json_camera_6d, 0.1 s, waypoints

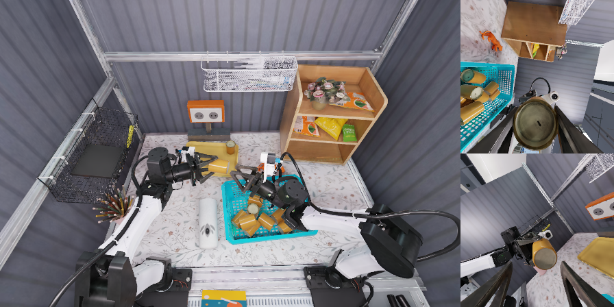R 20 57 684, -84 -53 10, 23 -18 96, 72. L -56 38 715, 92 -23 33, 4 -76 -65, 51. Camera 873, -1 -63 -77
{"right": {"position": [0.020, 0.057, 0.684], "rotation": [0.485, -0.830, -0.276, 0.228, -0.185, 0.956], "gripper": 0.072}, "left": {"position": [-0.056, 0.038, 0.715], "rotation": [-0.396, -0.612, 0.685, 0.044, -0.758, -0.651], "gripper": 0.051}}

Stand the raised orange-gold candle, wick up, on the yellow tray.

{"right": {"position": [0.021, 0.074, 0.717], "rotation": [0.312, -0.865, -0.393, 0.373, -0.269, 0.888], "gripper": 0.072}, "left": {"position": [-0.064, 0.007, 0.735], "rotation": [-0.464, -0.694, 0.551, 0.154, -0.676, -0.721], "gripper": 0.010}}
